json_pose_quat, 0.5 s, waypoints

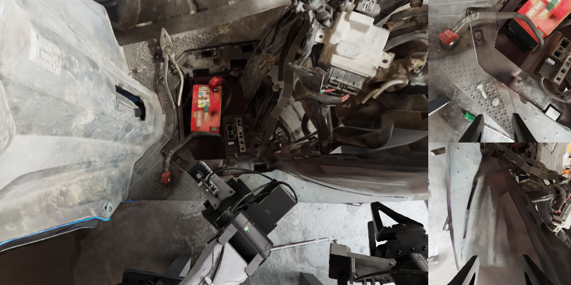R 247 -180 215, 69 23 -69, 65 22 73, 49. L 260 100 88, 35 31 -88, 75 -66 7, 33. Camera 259 76 774, 15 8 -98, 13 -99 -6
{"right": {"position": [0.247, -0.180, 0.215], "rotation": [0.233, 0.536, 0.746, 0.319], "gripper": 0.049}, "left": {"position": [0.260, 0.100, 0.088], "rotation": [0.067, -0.881, -0.408, -0.231], "gripper": 0.033}}

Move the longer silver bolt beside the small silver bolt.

{"right": {"position": [0.247, -0.179, 0.215], "rotation": [0.232, 0.536, 0.746, 0.319]}, "left": {"position": [0.244, 0.166, 0.143], "rotation": [0.031, -0.960, -0.146, -0.239], "gripper": 0.053}}
